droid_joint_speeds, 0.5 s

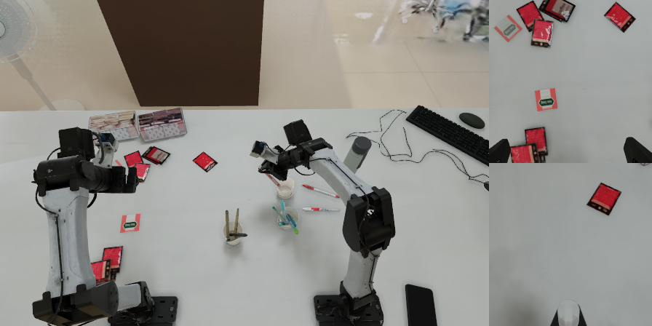R joints 20 110 93 -45 -35 -49, 404 -58 169, 17 67 -72, 98 -22 3, 8. L joints 12 77 98 -84 7 11, 276 347 307, 46 -2 -89, -2 -100 1, 95. Camera -128 7 976, 57 -1 -82, -1 -100 0

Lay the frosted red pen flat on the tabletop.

[0.32, 0.29, 0.35, -0.28, 0.45, 0.16, 0.99, 0.00, 0.00, 0.00, 0.00, 0.00, 0.00, 0.00]
